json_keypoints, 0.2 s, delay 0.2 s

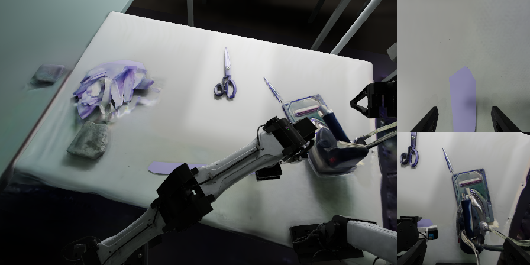R 275 -353 296, 44 2 -90, -1 -100 -3, 95. L 216 -152 37, -1 -6 -100, -100 -2 1, 65. Camera 68 54 701, 39 -3 -92, -9 -100 0
{"right": {"points": [223.1, -355.5, 403.8, 276.0, -296.0, 297.3, 275.0, -410.5, 294.5]}, "left": {"points": [217.0, -145.8, 156.4, 174.0, -153.1, 36.8, 258.7, -151.7, 36.3]}}

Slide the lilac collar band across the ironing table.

{"left": {"points": [216.8, -152.4, 132.5, 174.6, -161.0, 12.8, 258.8, -157.8, 12.6]}}
